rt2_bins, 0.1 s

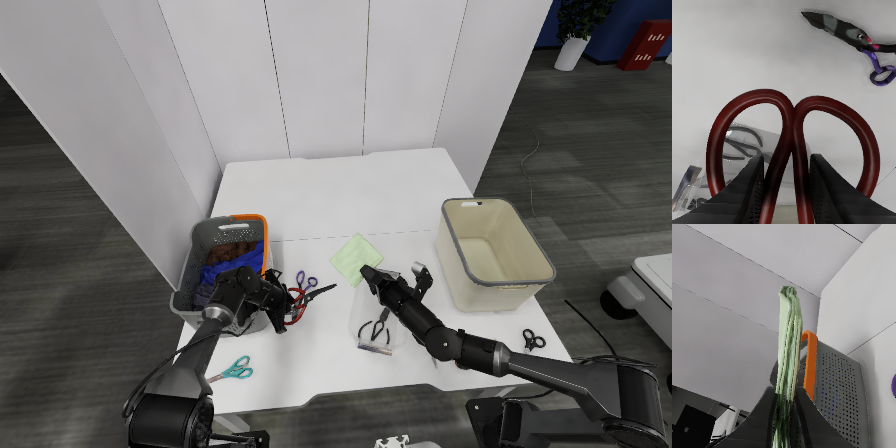R 297 -17 353, 84 53 -10, 15 -41 -90, 7. L 300 186 214, 20 -37 -91, 97 21 13, 25. Camera -94 70 936, 69 -3 -73, -7 -100 -3

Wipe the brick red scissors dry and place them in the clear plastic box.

0 128 128 128 128 128 128 255 128 126 127 131 124 114 255
